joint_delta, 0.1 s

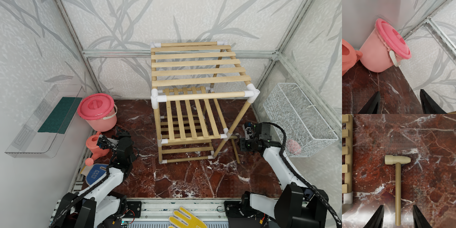R joints -9 70 45 -34 -5 -8, 299 -339 114, 53 1 -85, 0 -100 -1, 40. L joints -16 62 19 32 -49 -58, 321 345 197, 83 55 -12, 43 -47 77, 53. Camera -120 64 893, 63 -1 -78, 0 -100 1

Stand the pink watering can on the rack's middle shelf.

R498501498507498498499 L491527488338339289499
